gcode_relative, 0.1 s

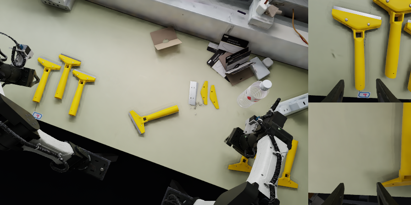R 286 -287 67, -10 17 -98, -20 -97 -14, 49. L 212 540 95, 18 -2 -98, 19 -98 5, 50. Camera 138 -24 932, 21 9 -97, 39 -92 0

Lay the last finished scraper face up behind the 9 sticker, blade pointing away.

T1 G91 G1 X-0.9 Y29.1 Z-0.9 A-0.2 B1.0 C-2.7 S50.0
T2 G91 G1 X0.0 Y0.0 Z0.0 A0.0 B0.0 C0.0 S49.9
